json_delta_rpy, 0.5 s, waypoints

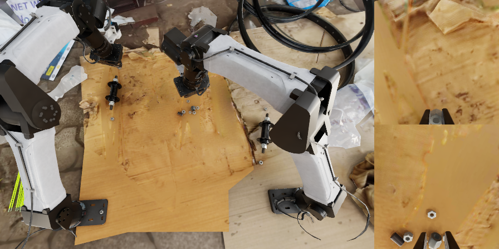R 381 -20 57, 14 6 -99, 35 -94 -1, 20. L 525 255 61, 23 -5 -97, -20 -98 0, 13. Camera 76 7 547, 35 -2 -94, -5 -100 1

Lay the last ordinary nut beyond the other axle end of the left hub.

{"right": {"position": {"x": 1.5, "y": 3.7, "z": -18.4}, "rotation": {"roll": -0.5, "pitch": -1.0, "yaw": -0.4}}, "left": {"position": {"x": 11.3, "y": 16.2, "z": -13.9}, "rotation": {"roll": -0.1, "pitch": -1.1, "yaw": 2.2}, "grip": 0.00}}
